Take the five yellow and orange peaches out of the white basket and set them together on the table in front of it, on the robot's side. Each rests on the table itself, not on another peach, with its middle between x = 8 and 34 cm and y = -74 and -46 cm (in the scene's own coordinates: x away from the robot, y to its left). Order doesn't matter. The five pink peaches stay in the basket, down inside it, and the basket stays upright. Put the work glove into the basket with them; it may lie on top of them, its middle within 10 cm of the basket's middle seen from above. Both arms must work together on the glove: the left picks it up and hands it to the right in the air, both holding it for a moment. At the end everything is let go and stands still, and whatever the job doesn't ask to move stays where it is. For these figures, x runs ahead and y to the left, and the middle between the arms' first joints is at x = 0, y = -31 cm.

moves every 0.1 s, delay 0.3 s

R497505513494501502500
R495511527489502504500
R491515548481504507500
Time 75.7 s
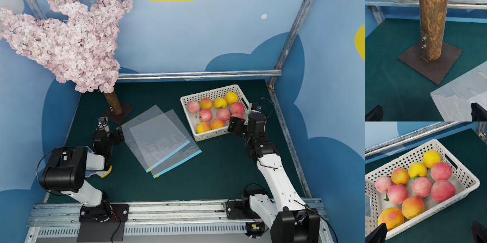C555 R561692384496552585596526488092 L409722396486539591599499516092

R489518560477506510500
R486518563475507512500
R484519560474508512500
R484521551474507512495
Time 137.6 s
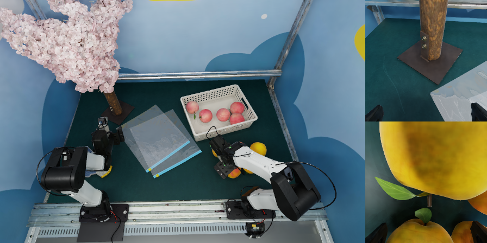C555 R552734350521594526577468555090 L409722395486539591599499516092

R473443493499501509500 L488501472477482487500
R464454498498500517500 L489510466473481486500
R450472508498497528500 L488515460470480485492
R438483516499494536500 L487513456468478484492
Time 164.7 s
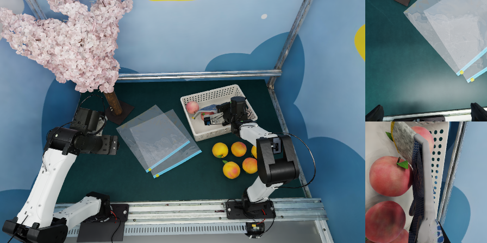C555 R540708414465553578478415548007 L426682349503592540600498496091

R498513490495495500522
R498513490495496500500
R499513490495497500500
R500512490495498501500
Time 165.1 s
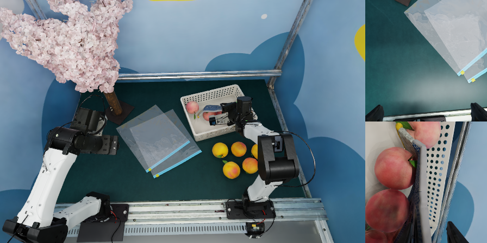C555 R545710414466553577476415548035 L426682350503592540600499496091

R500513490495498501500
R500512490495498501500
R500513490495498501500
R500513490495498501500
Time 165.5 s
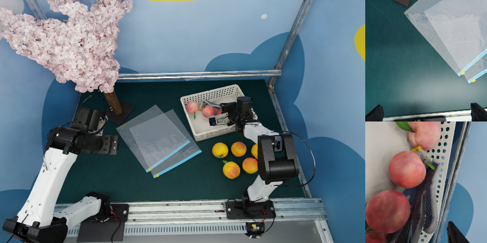C555 R545710414465553577476415547036 L426682350502592540600499495091

R500513490495498501500
R500512490495498501500
R500513490495498501500
R500512491495498500500
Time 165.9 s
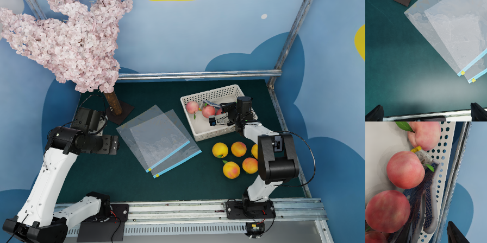C555 R545710414465553577476415547036 L426682350502592540600499495091

R501511492495498500500
R501511492496499500500
R501511492496499500500
R501510493496499500500
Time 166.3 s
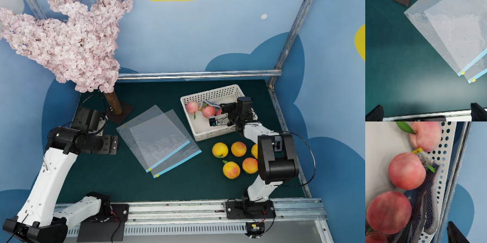C555 R545710414464554576475416548036 L426682350502592540600499495091

R501510493496499500500
R501510493496499500500
R501510493496499500500
R501510493496499500500
R501509493496499500500
R500508494497499500500
R500504496
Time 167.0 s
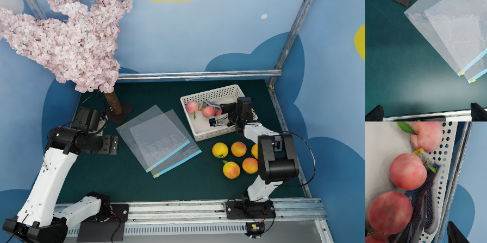C555 R545711413464554576475416548036 L426682350502592540600499495091

R500502498
hold
hold
hold
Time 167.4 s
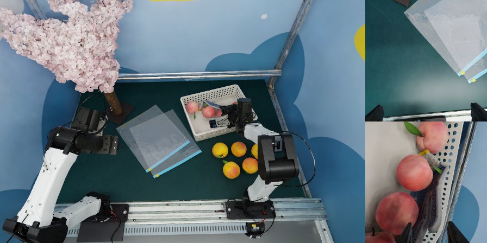C555 R545713412463556574475417550036 L426682350502592540600499495091

hold
R505494489
R509486479
R513476469499502501500
R514465465500503503500
R509464466494510508511
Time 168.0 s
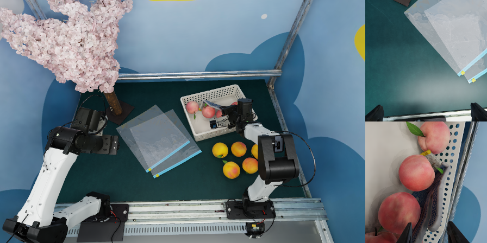C555 R546714409464558573475418552036 L426682350502592540600499495091

R506472466487517513511
R501481471482523517515
R501482477480527518510
R499481481480529519514
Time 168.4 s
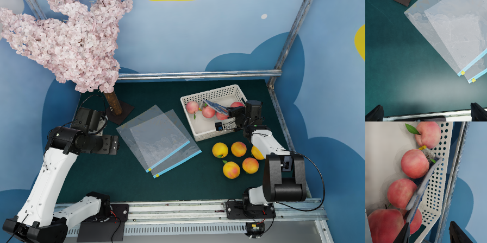C555 R551703400466557575483418555046 L426682350502592540600499495091

R501480483481530519509
R501480482481531519514
R501480482481532519510
R500480481481532519515
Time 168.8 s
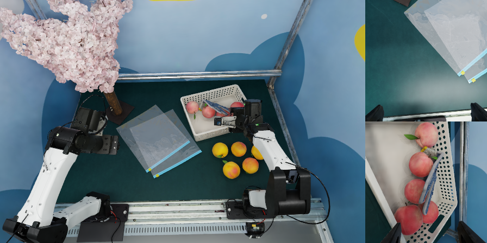C555 R550698394472566570511430571064 L426682350502592540600499495091

R501480481481532518510
R501482481481531518513
R501484481481530517508
R501492485486522512505
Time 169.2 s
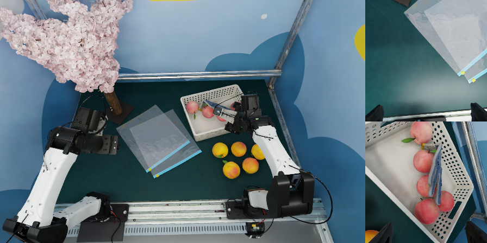C555 R549693390478573564539446575080 L426682350502592540600499495091

R501497489491515507500
R501499493495508503500
R500496497498505501500
R499494500500503500500
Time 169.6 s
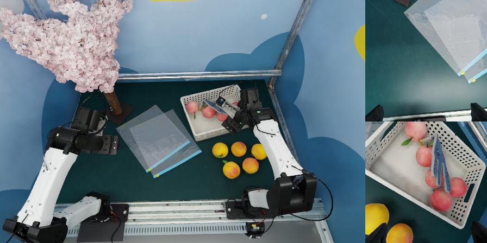C555 R549689386481580557563465569090 L426682350502592540600499495091

R499492502
R499491503502502500500
R499491503503502499500
R499490503503501499500
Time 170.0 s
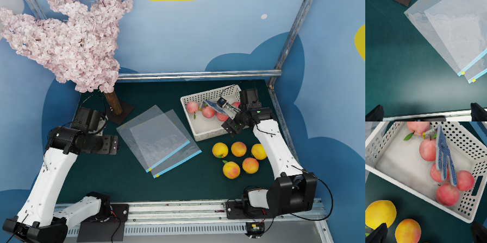C555 R549691384482582554567470568090 L426682350502592540600499495091

R499490503503501499500
R499490503503501500500
R499490503503501500500
R499490503503501500500
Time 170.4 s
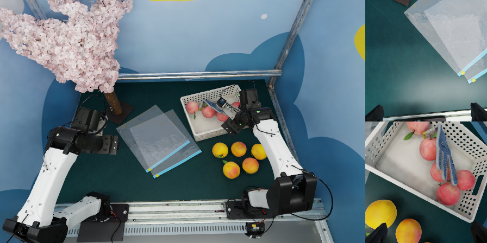C555 R549691384482583554567470568090 L426682350502592540600499495091

R499490503503501500500
R499490503503501500500
R499491503503501499500
R499493502
R500496501
R501497501
R501497501
R501497501
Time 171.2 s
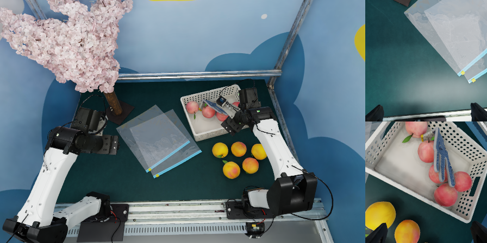C555 R549689385483582555567469567091 L426682350502592540600499495091

R500497500
R500497500
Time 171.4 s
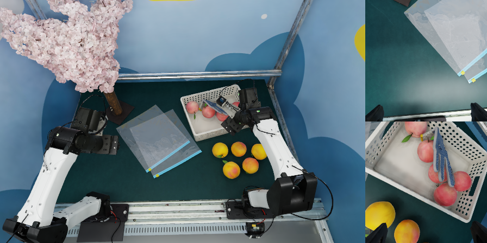C555 R549689385483582555567469567091 L426682350502592540600499495091

done
